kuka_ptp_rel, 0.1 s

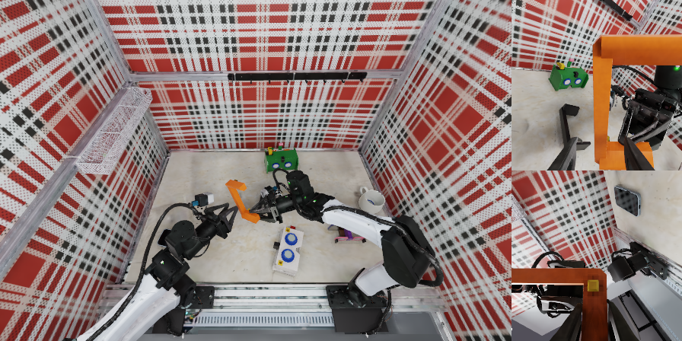R joints 39 89 57 2 -59 85, 219 59 231, -19 95 -26, -32 -31 -90, 21. L joints -36 27 24 -2 1 -26, 220 138 271, 79 -61 -9, -52 -74 44, 45. Camera -122 51 885, 63 0 -77, 0 -100 0

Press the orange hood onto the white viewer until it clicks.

R: GRIP(8.1)
L: PTP_REL {A1 0.06, A2 1.26, A3 0.33, A4 0.63, A5 0.06, A6 0.06}
L: GRIP(44.2)
